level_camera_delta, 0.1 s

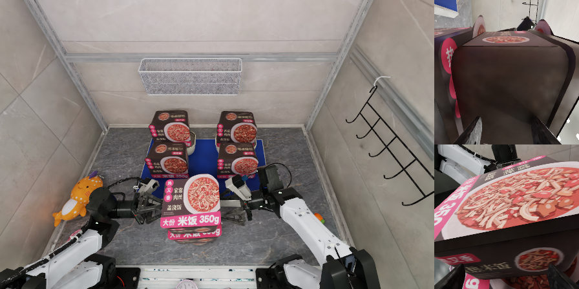R 12 658 284, -97 19 -14, -8 30 95, 82. L -174 656 282, 100 0 2, 0 -100 8, 49. Camera 875, 0 77 64, 100 0 0

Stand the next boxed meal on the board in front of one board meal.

R491478501506496503501 L505493499501501500499
